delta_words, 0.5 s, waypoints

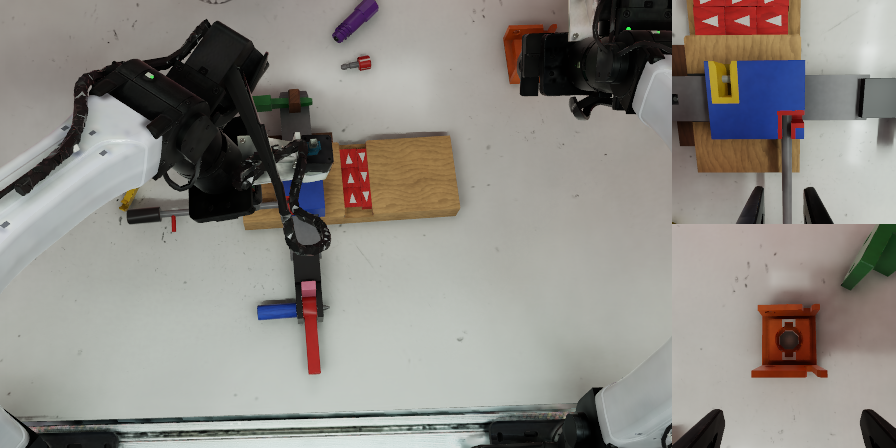R 297 759 448, -3 87 50, 100 0 6, 88. L -66 763 279, 28 96 3, 9 0 -100, 23. Camera 854, 4 95 31, 100 -4 0

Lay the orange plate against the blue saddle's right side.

R left 3 down 20 away 11 tipaway 0 close 1 L tipaway 0 close 1
